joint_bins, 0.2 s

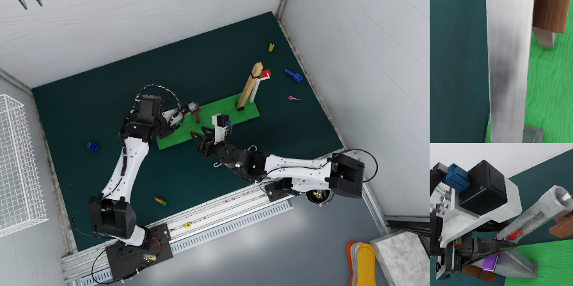R joints 57 71 37 18 29 46, 275 -25 213, 86 44 -24, 23 -77 -59, 50. L joints -30 104 84 -40 9 52, 379 53 139, 35 -39 -85, -94 -16 -32, 28. Camera 9 12 1093, 23 -8 -97, -34 -94 0

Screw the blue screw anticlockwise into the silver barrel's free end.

122 130 141 118 126 119 138 131 136 141 113 135 133 0
